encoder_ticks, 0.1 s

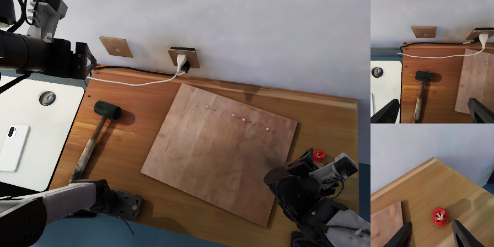R joints 52 73 14 -5 63 77, 227 -252 64, 82 -39 -42, -51 -82 -25, 56. L joints 12 77 100 -84 7 10, 279 354 324, 49 0 -87, 1 -100 0, 92. Camera 46 12 738, 31 16 -94, 21 -97 -10
2642,2879,2210,1989,2764,2929,56,2189,2921,3186,1094,2124,2161,92

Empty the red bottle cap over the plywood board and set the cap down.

2646,2958,2241,1984,2819,2992,56,2189,2921,3186,1094,2124,2161,92
